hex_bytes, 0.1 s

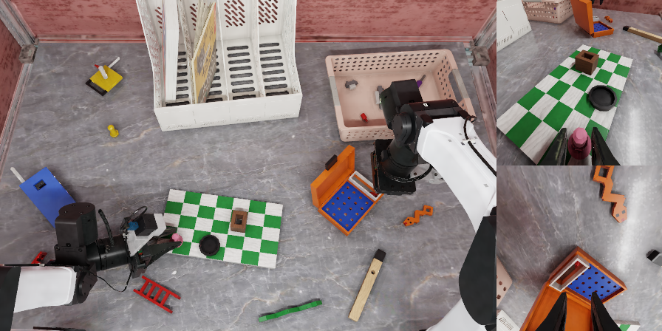R 255 766 314, -3 100 1, -4 1 -100, 25. L -157 811 216, 84 42 34, 37 -1 -93, 25. Camera 847, -1 91 42, 100 1 0

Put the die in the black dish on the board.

800800800800800800BDE8277FE7B280E803809B76
